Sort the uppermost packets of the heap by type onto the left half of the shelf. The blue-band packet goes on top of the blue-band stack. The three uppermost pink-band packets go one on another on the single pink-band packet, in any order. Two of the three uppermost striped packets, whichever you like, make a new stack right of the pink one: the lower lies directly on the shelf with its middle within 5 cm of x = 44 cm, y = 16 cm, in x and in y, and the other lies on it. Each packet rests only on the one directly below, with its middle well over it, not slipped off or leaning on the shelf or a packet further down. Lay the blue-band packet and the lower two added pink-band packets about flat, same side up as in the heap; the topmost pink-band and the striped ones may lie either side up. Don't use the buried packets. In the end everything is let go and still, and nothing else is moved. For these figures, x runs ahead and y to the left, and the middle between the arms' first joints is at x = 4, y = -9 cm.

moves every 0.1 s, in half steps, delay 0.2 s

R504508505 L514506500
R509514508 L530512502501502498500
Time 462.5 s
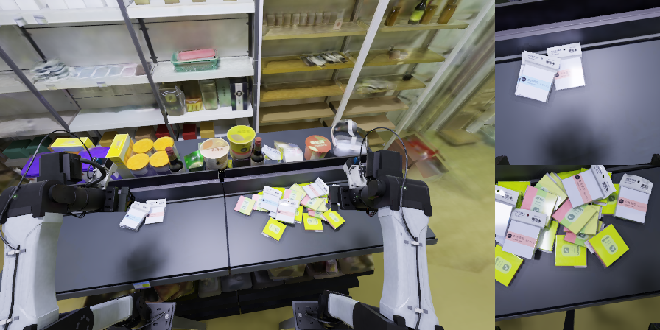C550 R576638329501589546600500499092 L401635329500586551600500500092

R514522515501502503500 L551518504
R520526521502504501500 L564516503506500499500
R520534524501504503500 L569516499507498497500
R521540526501504506500 L567518498507494497500
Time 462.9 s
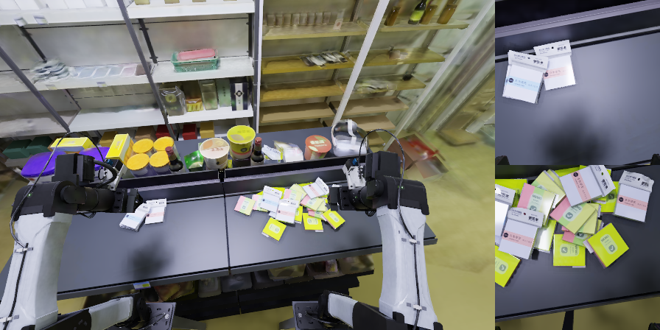C550 R577641330501589546600500499092 L407638330504587549600499495092

R522542528501504506500 L566520500507494497500
R522542528501504506500 L567520502507492497500
R522542528501504506500 L564520503507492497500
R522542528500504507500 L564520503507492497500
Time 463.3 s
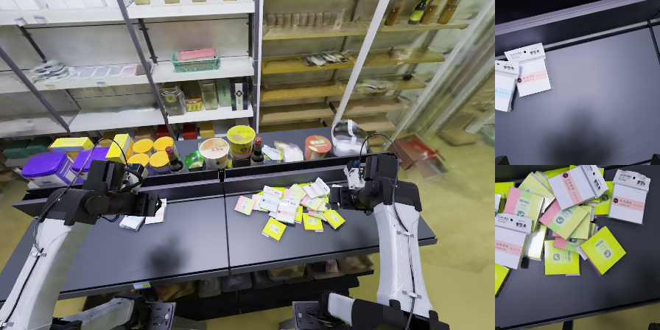C550 R581648334502589545600500495092 L421643330507586550599498490092

R521542526500504507500 L564520503508492496500
R519542528501504506500 L565520504508492496500
R519540528501504506500 L564524506507492497500
R522540528501504506500 L566526507504492498500
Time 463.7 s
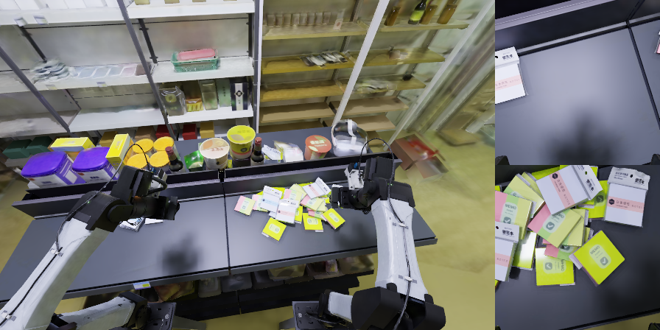C550 R585656339502589545600502492092 L434648330509585551599497487092

R524542529500504507500 L566530510504492498500
R523544526500504507500 L568532511504492498500
R522544528500504507500 L566530510504492498500
R521542526501504506500 L566530510504494498500
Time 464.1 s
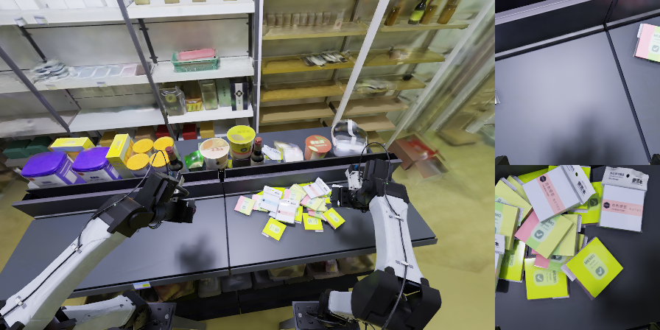C550 R589663343502590544599503489092 L447652331512584553599496485092

R522542528501504506500 L568532511504494498500
R523544526501504506500 L569532509504494498500
R523544526502504508500 L569532509503496499500
R523544526500504507500 L569532509506496499500
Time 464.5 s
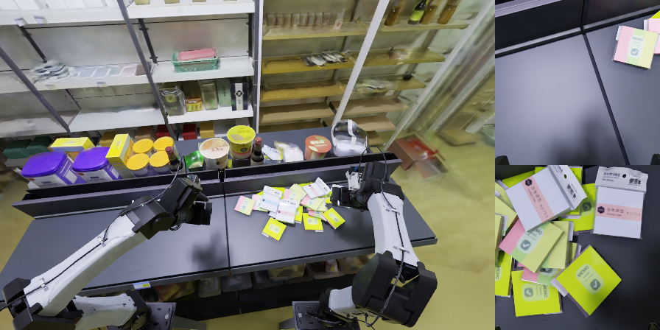C550 R593670347502590544599505487092 L460658332514583554598494484092

R522544528500504507500 L572528511506496499500
R522544528501504506500 L574526510507496497500
R522544528503504507500 L574524513507496497500
R523544526502504508500 L577514515509496494500
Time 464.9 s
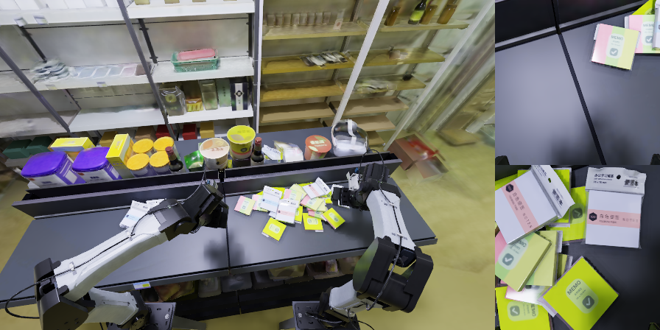C550 R597678352501590543599506485092 L472665332515583553598495482092

R525544527500506507500 L581508517510498492500
R525542530500506507500 L583506517510498492500
R529534535503506507500 L583508517509498494500
R533526540504508505500 L585508515507498493500
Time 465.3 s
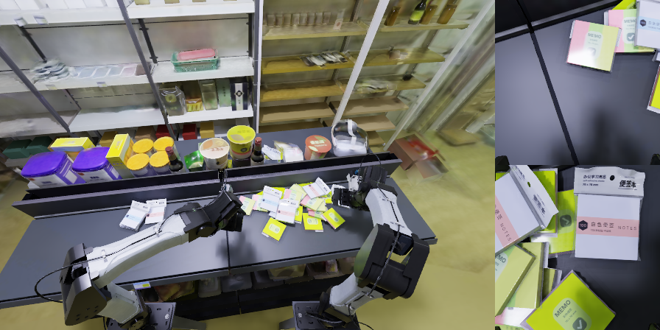C550 R601686355500591542598508482092 L484671332516583554598494480092

R537508545507508505500 L585510515508498491500
R539492552509508504500 L586510516508498491500
R538482551512508504500 L585510515510500492500
R532482544510506502500 L587512514510500492500
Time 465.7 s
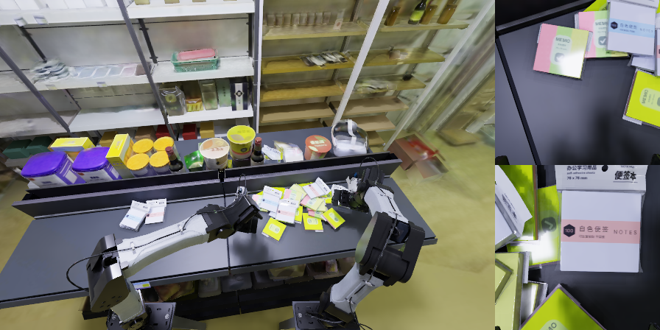C550 R605694358499592539597510480092 L497676333518582554597493478092

R522482535508506503500 L586512513509500494500
R518482530508504503500 L587512514509500494500
R513482524508504503500 L587512514508500491500
R512482521508504503500 L589512513508500491500
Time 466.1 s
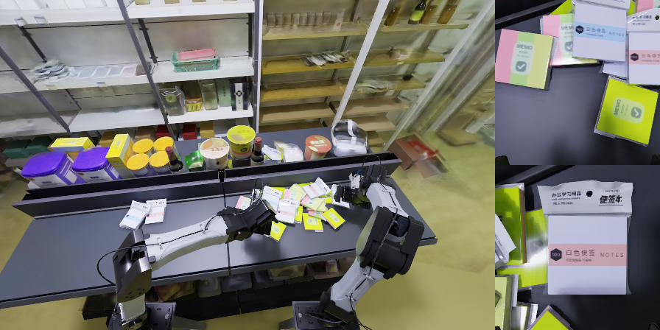C550 R608694363499592540597510478092 L510681334520581555597493475092

R511482520508504503500 L561504511507498493500
R511482520508504503500 L556504510507498493500
R510484517508504503500 L555500512507498493500
R510484517508504503500 L560500512509498494500
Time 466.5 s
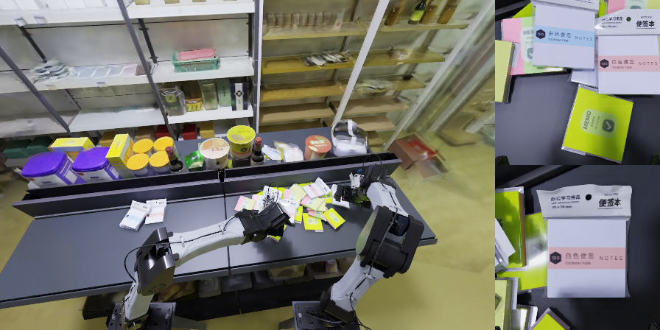C550 R609694363499592540597511478092 L521686335523580555596492473092

R507486515506502502500 L544500506508498496500
R505490511 L535502505505498496500
R501496506 L533498506505498496500
L533498508505498496500
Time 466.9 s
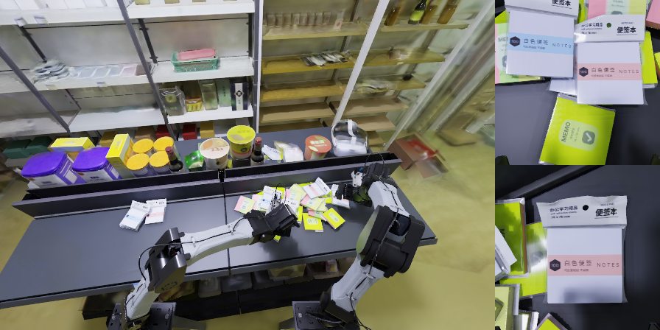C550 R610692365499591542597512477092 L528688336525579556595491472092

L531502504505498496500
L528502502504498498500
L523500502504498498500
L524498504505498496500
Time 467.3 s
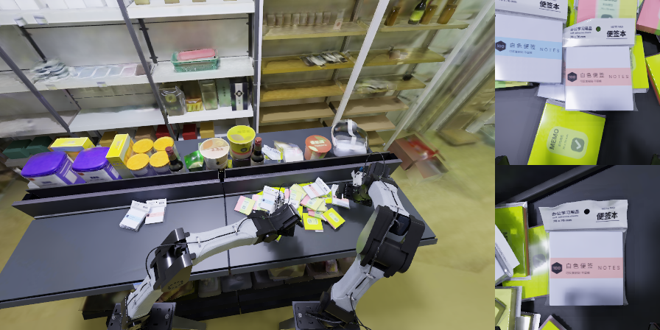C550 R610692365498590543596513477092 L532689337526579556595490471092

L525498505505496496500
L525498505505496496500
L519498504506498499500
L513496502
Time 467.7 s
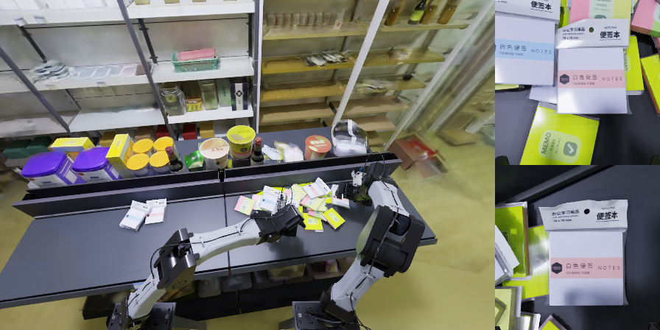C550 R610692365498590543596513477092 L534689337526578556595489471092

L510494502
L510492502504498498500
L510494502
L509496501
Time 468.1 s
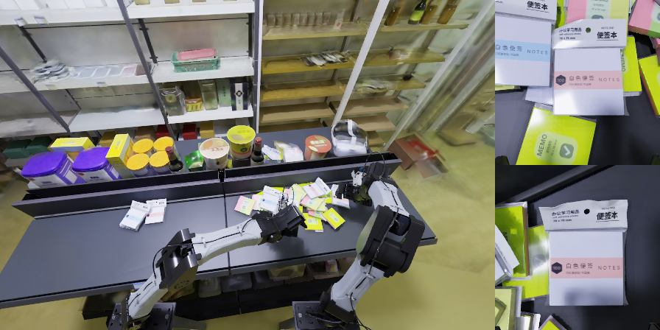C550 R610692365498590543596513477092 L535690337526578557595489471092

L504500501
hold
hold
hold
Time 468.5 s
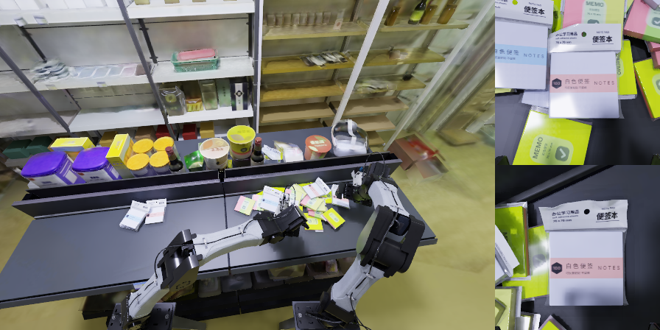C550 R610692365498590543596513477092 L536689337526577558595489471092

hold
R501512506 L505508511
R502524511 L510518521502500497500
R501546516499500502500 L514536536
R499558519499500504500 L516548547501502498500
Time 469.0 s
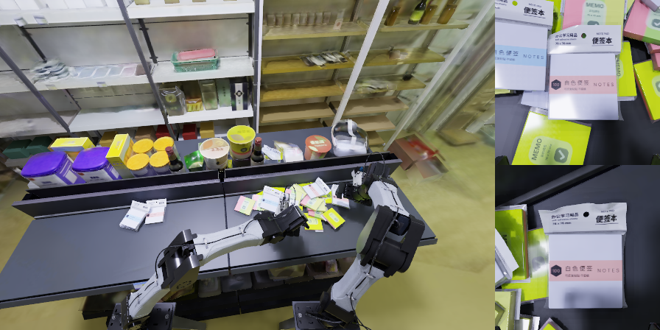C550 R610692366499590544597512477092 L537689337526577558595489472092

R495548511497500505500 L509540540
R489548505495500507500 L504538537
R488542506497500505500 L509528528501504498500
R487542508497500505500 L514526525502506497500
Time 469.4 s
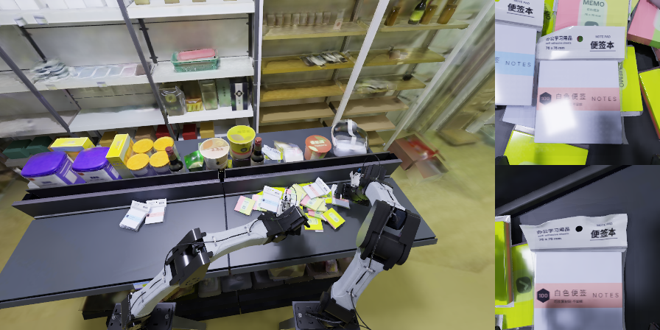C550 R612699370499590545597512477092 L540697342526576559595488472092

R486538503495500507500 L509526518
R487532501497500505500 L504526515
R486526503 L505522513
R486524500 L505516513
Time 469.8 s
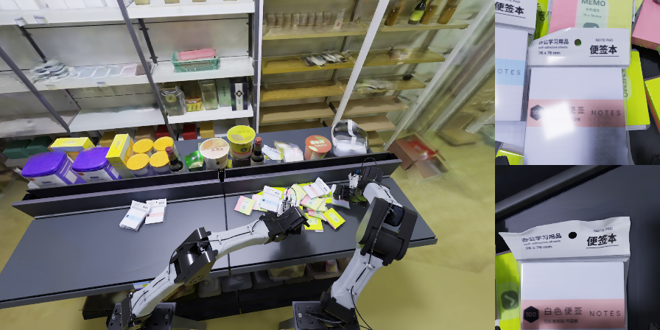C550 R613704372499590544596513477092 L542702344528575560595488472092

R484526499497500505500 L505516511
R484528499494500505500 L505516511
R483530500494500505500 L505516511
R483526500 L505516511
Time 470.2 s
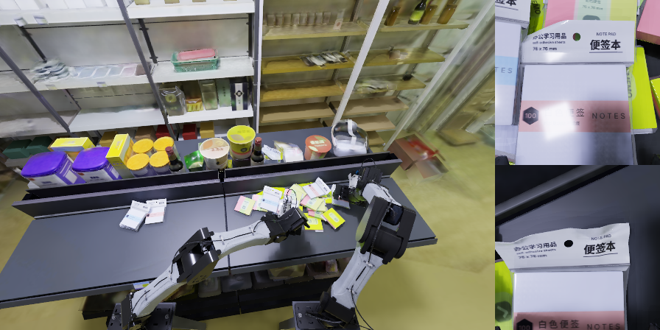C550 R614706373499589545596513476092 L543705345527575560595488472092

R483514503 L503510509
R485506504 L502504508
R484504501 L502500508
R486504503 L502498508
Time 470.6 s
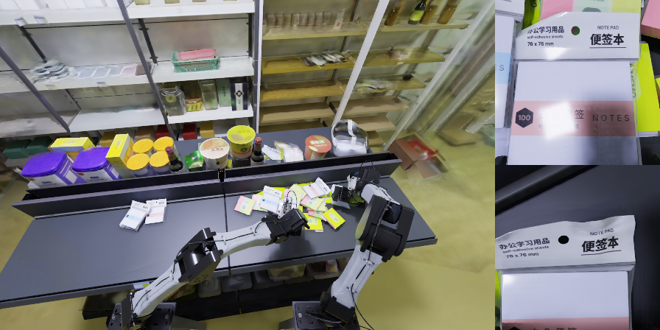C550 R613709372498590543596514475092 L543707345527575560595488472092

R486504503 L502498508
R486504503 L502498508
R490504500 L500500507
R496504499 L498500506
R499504497
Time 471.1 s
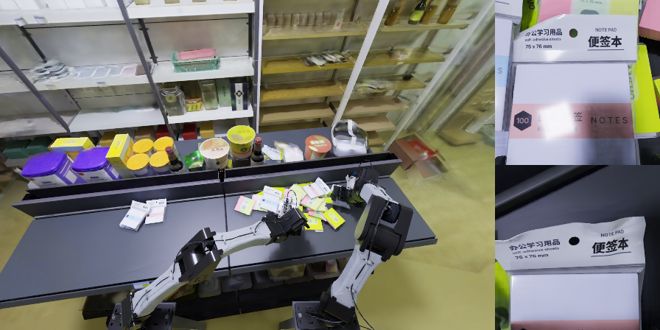C550 R612709373498590543596514476092 L543707345528575560595488471092

R499504497
hold
hold
R499502497500500500460 L499500497498500499460
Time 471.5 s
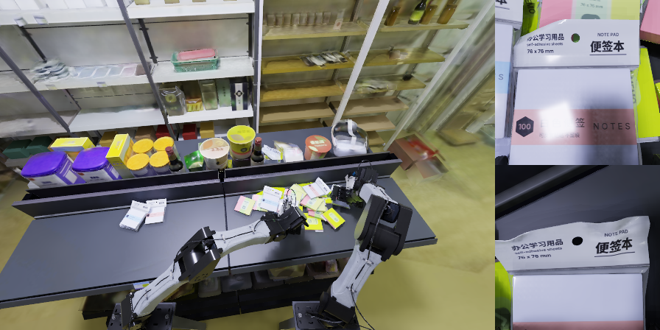C550 R612710373498590543596514476092 L543707346529575560595488470092

R499502497500500500460 L499502497498498499460
R499502497500500500460 L499502497498498499460
R499502497500500500460 L499500497500498500460
R499502497500500500460 L499502497500500500460
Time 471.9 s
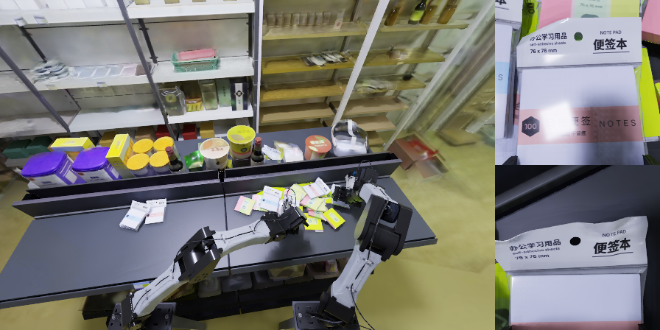C550 R612710373498590543596514476076 L543707346529575559595487470076

R503492502 L506490502
R504482508 L512482504
R504458508 L509458504
R506436509 L507438505503498495490
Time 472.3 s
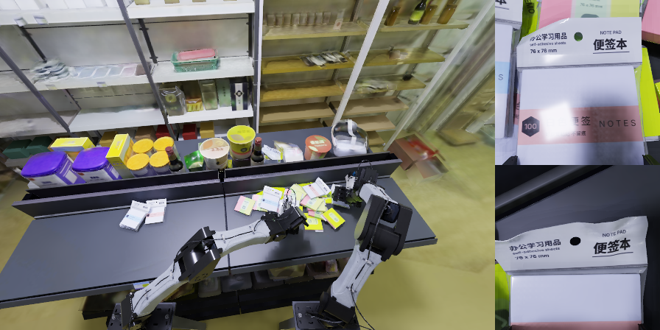C550 R612710373497590543596514476076 L543707346529575559595488470076

R506418512507500497490 L502428501505498493490
R509404516511500495490 L499418502507498490490
R510404517513500495490 L502410501508498489490
R512402521517500493490 L502404501508498489490
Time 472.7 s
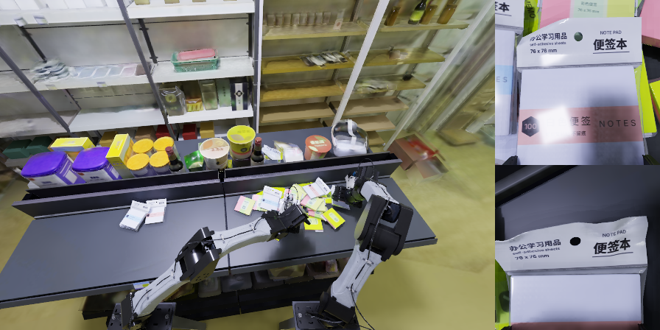C550 R610708370494593537596516475076 L543704346527577558595489470076

R513412524518500491490 L502410501508498489490
R510424521516500491490 L505418503508498489490
R511434520515500493490 L505424503508498489490
R511436520515500493490 L505426503508498489490
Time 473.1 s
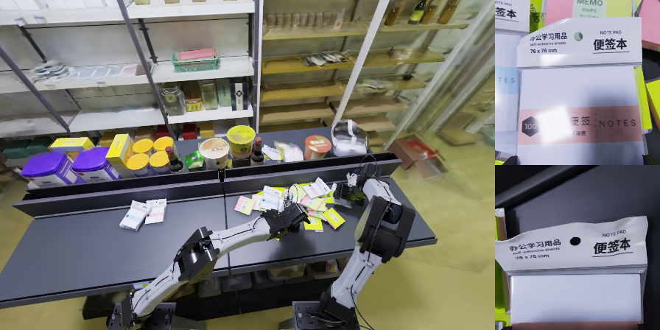C550 R610703370494592538596516475076 L543702346527577558595489470076

R511436520515500493490 L507426505508498489490
R511436520515500493490 L505426503508498489490
R510444517512500494490 L505432503508498489490
R506464512508500496490 L504450505506498492490
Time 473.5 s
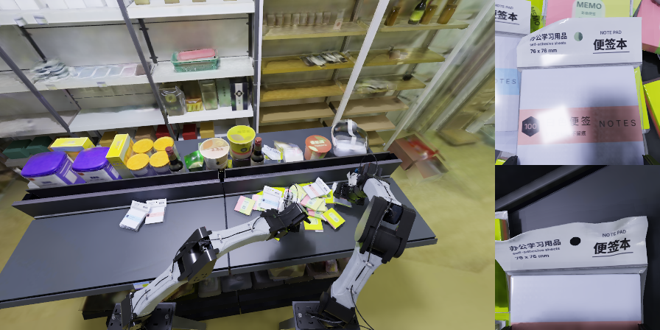C550 R610701371495592539596516475076 L543700346528576558595489470076

R502490504 L501478506
R499506497 L499504504
R499508497 L496516502
R499508497 L497516501
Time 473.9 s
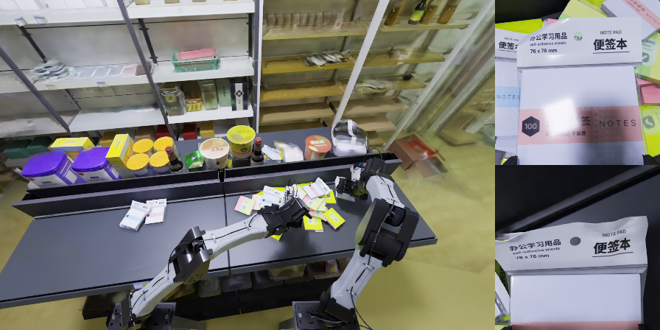C550 R612694373498590544596514476076 L544690346532573561594484470076

R498508499 L497514501
R498506499 L497514501
R499506497 L498514499
R501506498 L498514499
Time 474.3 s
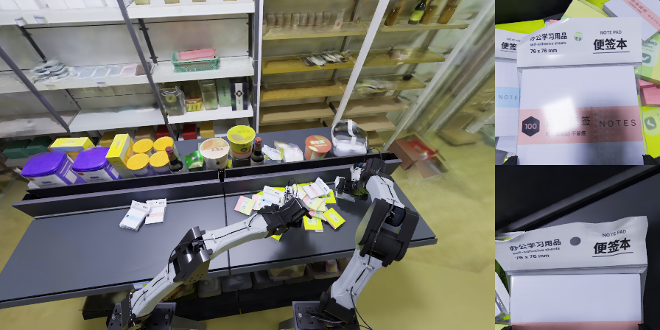C550 R612694373497590544596514476076 L543690347531573561594484470076

R499506497 L498514499
R498506499 L498514499
R498506499 L498514499
R501506498 L498514499
R501506498 L498512499
R498506499 L498512499
R498506499 L498512499
R498506499 L500512500
R501506498 L498512499
R501506498 L486508500
R500506500 L472502498
R491500496 L445490498499496502490
R482494495 L427452503502494497490
R479490492 L427412510507494490490
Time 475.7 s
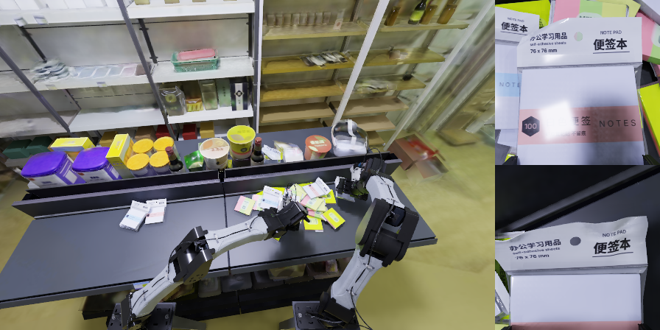C550 R612694373497590544596514476076 L540699345527576559595489471076

R454482485498500499490 L426400515509494487490
R436470477 L423416510508494489490
R427456476502500494490 L419440505506496495490
R426454477505502493490 L414454504505496496490
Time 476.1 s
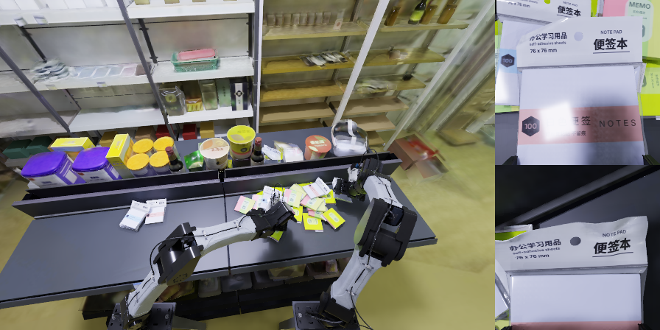C550 R607695372496591542596515477076 L527696345524576560596490475076

R426464473505504493490 L414454504505498496490
R429478473503506495490 L417450503505498496490
R426484473502506494490 L420446503506500495490
R428484474503506492490 L421450501506500495490
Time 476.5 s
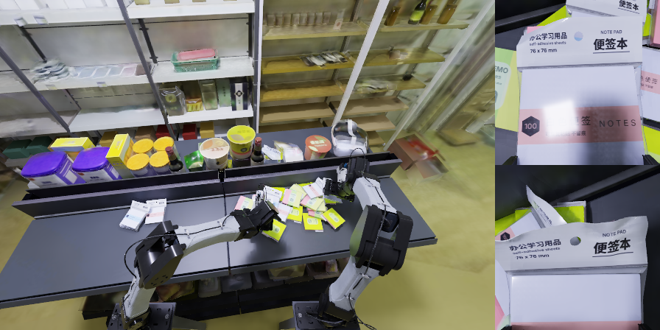C550 R593691369495591542597514480076 L512696345520577560597491479076

R431484474505506493490 L422456500505500496490
R431484474505508493490 L421460501
R431484474505508493490 L422462500503502495490
R432486475505508493490 L423462498502502497490
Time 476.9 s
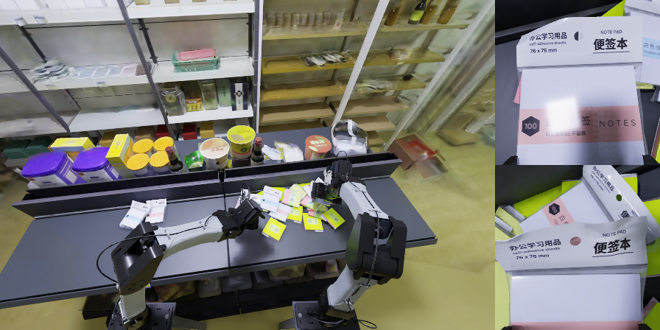C550 R579691365496591542597513482076 L498694345516577562598493483076

R434486476505508493490 L425462499502502497490
R435486474505510493490 L425464499503502495490
R437486475505510493490 L426466497503502495490
R437486475506510495490 L427468496503502495490
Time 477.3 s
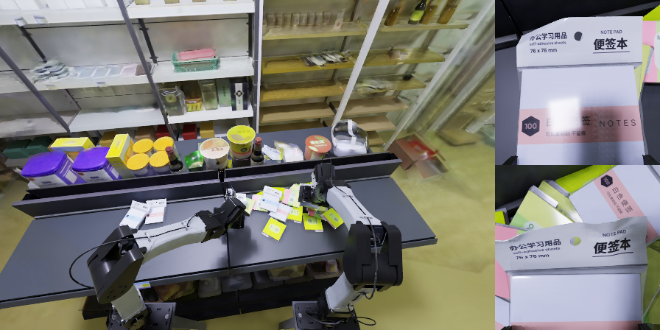C550 R565690361497591541598511483076 L483693346513577562599494487076

R437488475507510493490 L427470496503504495490
R437488475507510493490 L426472497505504496490
R436488477507510493490 L426474497504504498490
R438488477506512495490 L427474496504504498490
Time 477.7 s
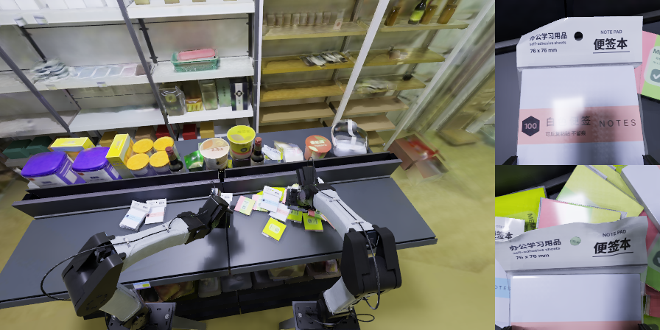C550 R551690357498591541598509484076 L469692345510578562599495491076

R439488475506512495490 L427476496504504498490
R441488476506512495490 L427476496504506498490
R439486479507512493490 L427478496504506498490
R438486484507512493490 L429478497504506498490
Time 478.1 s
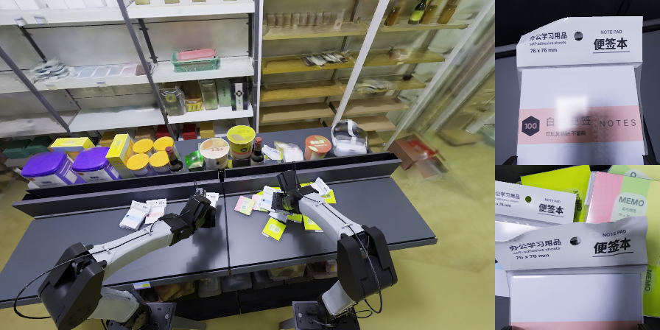C550 R537690353499591542599508485076 L454692345506578562600497495076

R436484490509510494490 L430480495504506498490
R433484498509510494490 L432480496504508498490
R433486495508510496490 L433482495504508498490
R430486495508512496490 L433482495504508498490
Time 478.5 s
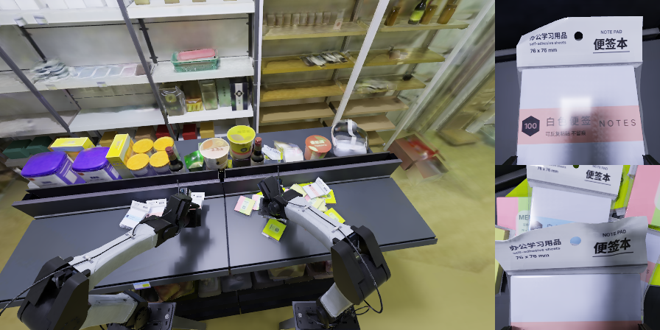C550 R525690348501591541599506485076 L439691345502578562600498499076

R430486495509512494490 L434484493504510498490
R426484497511510495490 L434486493503510499490
R426486497512510496490 L434490493504510501490
R429486497512510496490 L437500493504510501490
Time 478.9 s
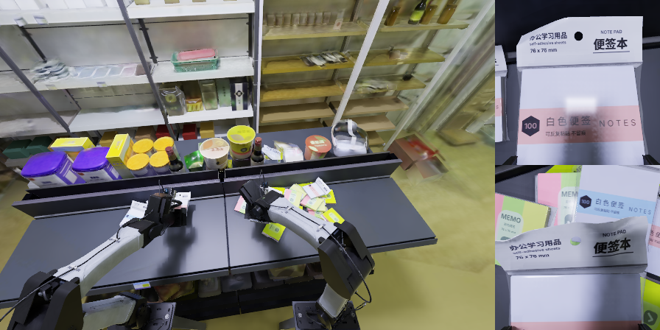C550 R512690344503591540599503486076 L425691345499578562600499503076

R430486495511510495490 L439508494504510501490
R427486496509510497490 L451514497506512499490
R425486496511508498490 L458522498506512499490
R425488496511508498490 L475522497503512499490
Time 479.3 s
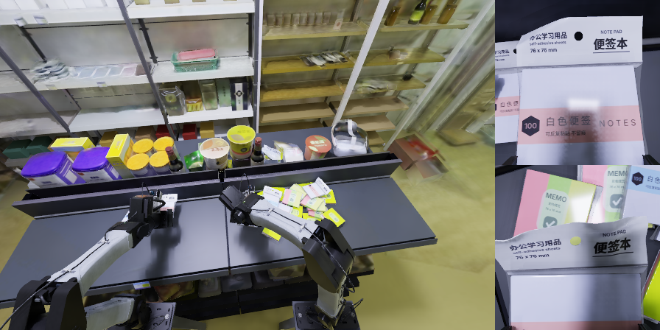C550 R499690341505591541599501486076 L410693345495579561600501507076

R425488496511508498490 L488524496501512498490
R423494495511508498490 L501510498501512498490
R423498495511508498490 L506504499502512497490
R427510496512508496490 L510498500502510497490
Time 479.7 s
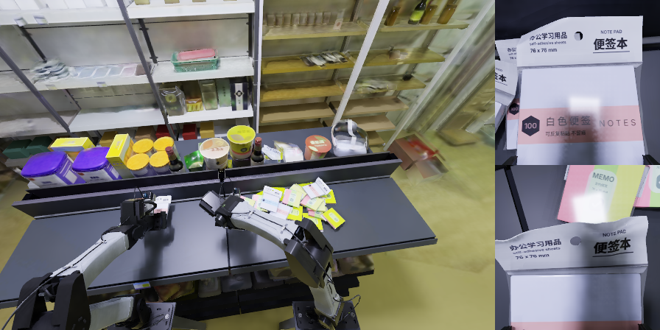C550 R485690337506591541599500486076 L404697344494578562600502507076

R430520495512506496490 L510498500502510497490
R436532497512506496490 L510498500502508497490
R442540499509506497490 L510498500502508497490
R466526503509506497490 L507496500502506497490
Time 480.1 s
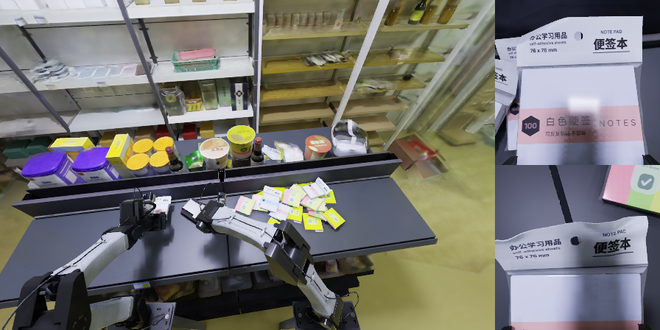C550 R472694334507591541599499486076 L404698344495578562600502505076

R475528507509506497490 L506496502504506498490
R478524511511506498490 L503494502
R476528513511504498490 L503496499
R483522510511504498490 L500494500
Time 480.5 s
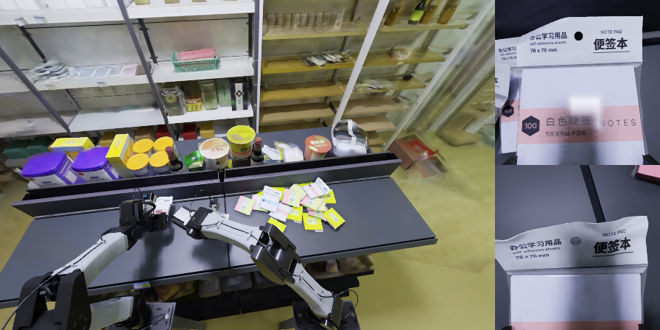C550 R466701332508591541599498485076 L405698344498578562600501502076

R486518512511502498490 L499494502
R487512515512502501490 L499494502
R489512516512502501490 L499494502
R493514514511502498490 L499494502
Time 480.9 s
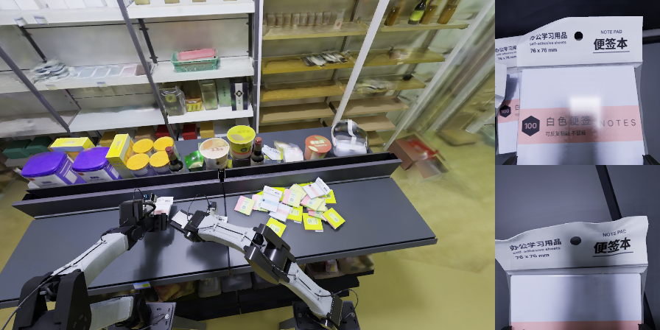C550 R463706332509591541599497485076 L405698344499578562600500501076

R496516512509502497490
R496518512509502497490
R496516512509502497490
R498516510508502496490
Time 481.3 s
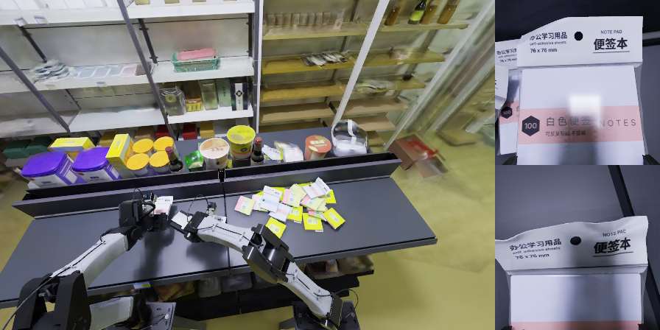C550 R462709333508590542599499485076 L405697344499578563600500501076

R500514510508502496490
R500506510509502497490
R498500510509502497490
R500500510509502497490
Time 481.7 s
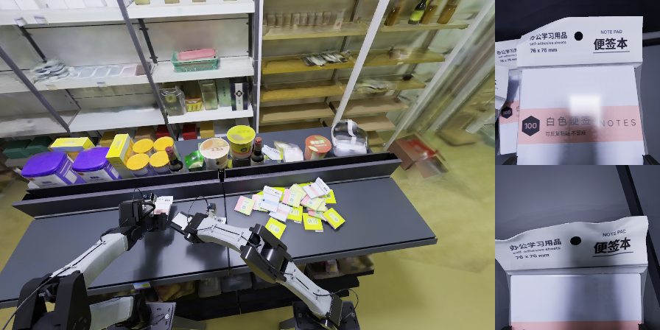C550 R462711333508590542599498485076 L405697344499578563600500501076

R500498510509502497490
R500498510509502497490
R500500507507502497490
R498500506
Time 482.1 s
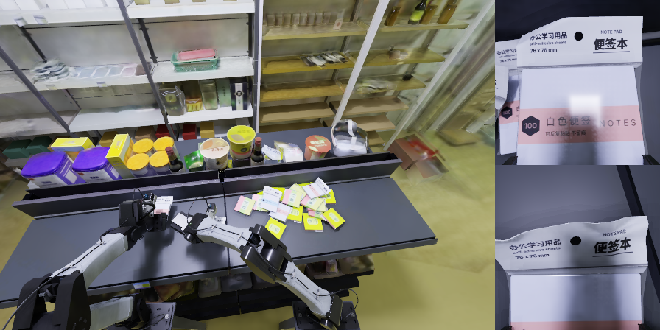C550 R462711334509590543599498484076 L405697344499578563600500501076

R497498505
hold
hold
hold
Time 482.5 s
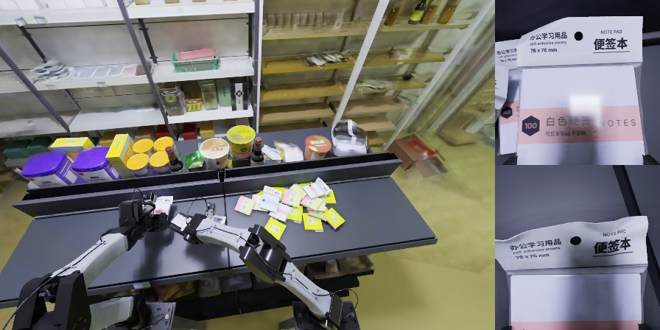C550 R461711334510589545599498484076 L405697344499578563600500501076

hold
R501500498500500500518
R501500498500500500518
R501500498500500500515
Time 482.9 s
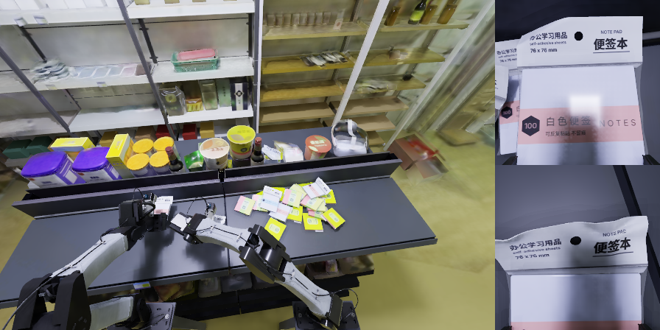C550 R461711335510589545599498483076 L405697344499578563600500501076

hold
hold
hold
R494490501 L497506501
